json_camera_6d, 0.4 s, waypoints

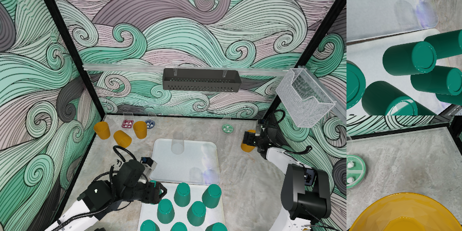R 450 119 921, 16 -13 98, 98 15 -14, 83. L -63 287 631, 58 31 75, 81 -10 -58, 78. Camera 852, 1 -69 -72
{"right": {"position": [0.450, 0.119, 0.921], "rotation": [0.131, -0.980, -0.152, 0.978, 0.153, -0.141], "gripper": 0.083}, "left": {"position": [-0.063, 0.287, 0.631], "rotation": [0.108, -0.946, 0.306, 0.805, -0.097, -0.585], "gripper": 0.078}}

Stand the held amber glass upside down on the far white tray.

{"right": {"position": [0.449, 0.090, 0.900], "rotation": [0.117, -0.966, -0.231, 0.980, 0.151, -0.132], "gripper": 0.042}, "left": {"position": [-0.020, 0.223, 0.649], "rotation": [-0.053, -0.916, 0.398, 0.557, -0.358, -0.750], "gripper": 0.079}}
